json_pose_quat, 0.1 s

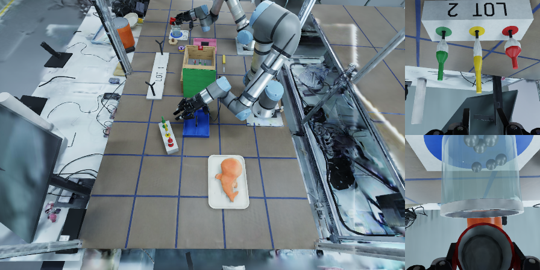R 705 -520 123, 94 1 -34, -1 100 0, 58. L 576 578 224, 81 32 -49, -37 93 0, 33. Camera 455 1131 1014, -2 -48 -87, -100 -1 3
{"right": {"position": [0.705, -0.520, 0.123], "rotation": [0.573, -0.005, 0.820, 0.004], "gripper": 0.058}, "left": {"position": [0.576, 0.578, 0.224], "rotation": [0.495, -0.162, 0.849, 0.092], "gripper": 0.033}}

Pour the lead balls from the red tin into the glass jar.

{"right": {"position": [0.705, -0.520, 0.127], "rotation": [0.569, -0.005, 0.822, 0.004], "gripper": 0.018}, "left": {"gripper": 0.032}}
